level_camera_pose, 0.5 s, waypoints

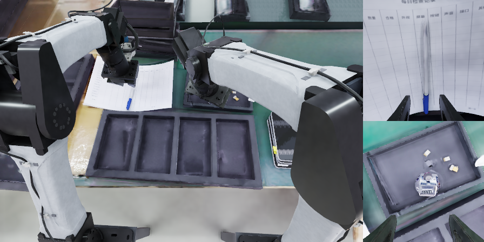R 80 479 348, 21 90 39, 88 0 -48, 70. L -189 513 418, 0 99 15, 99 1 -11, 39. Camera 572, -1 88 47, 100 2 0
R520620337521590539588500452070 L453628354500599515599501489039

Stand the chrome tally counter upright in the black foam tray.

R523619338527587541585499447070 L453628354501599516599501489038
